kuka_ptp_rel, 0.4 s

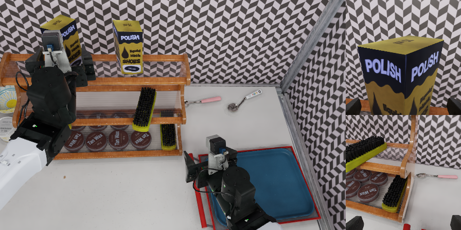R joints 25 71 27 29 9 2, 362 -167 185, 93 25 -27, 27 -96 0, 92. L joints -22 100 84 17 -29 1, 538 182 377, 99 12 0, 12 -99 0, 92. Camera 9 -3 895, 55 -11 -83, -6 -99 9

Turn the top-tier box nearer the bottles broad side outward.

R: GRIP(92.1)
L: PTP_REL {A1 1.34, A2 4.49, A3 5.65, A4 -1.17, A5 1.17, A6 -0.16}
L: GRIP(93.2)
